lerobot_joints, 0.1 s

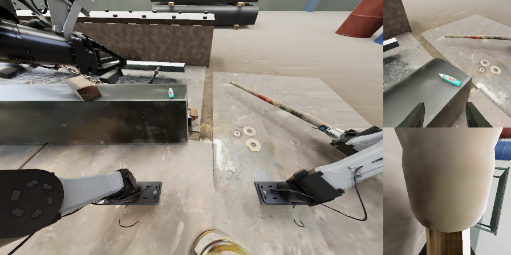R joints -63 126 51 52 -5 -97, 251 -753 113, 50 -77 -39, 28 -28 92, 26. L joints 25 71 91 -74 59 48, 278 271 480, 64 -65 -42, -71 -71 2, 49. Camera -47 69 602, 60 0 -80, 0 -100 0
{"right_j1.pos": -62.7, "right_j2.pos": 126.1, "right_j3.pos": 50.6, "right_j4.pos": 52.4, "right_j5.pos": -5.5, "right_j6.pos": -97.1, "right_grip.pos": 28, "left_j1.pos": 25.0, "left_j2.pos": 71.4, "left_j3.pos": 91.4, "left_j4.pos": -74.1, "left_j5.pos": 58.9, "left_j6.pos": 48.5, "left_grip.pos": 53}

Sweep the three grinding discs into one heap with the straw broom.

{"right_j1.pos": -62.9, "right_j2.pos": 133.1, "right_j3.pos": 49.4, "right_j4.pos": 58.3, "right_j5.pos": -4.9, "right_j6.pos": -100.0, "right_grip.pos": 0, "left_j1.pos": 25.0, "left_j2.pos": 71.4, "left_j3.pos": 91.4, "left_j4.pos": -74.1, "left_j5.pos": 58.9, "left_j6.pos": 48.5, "left_grip.pos": 52}
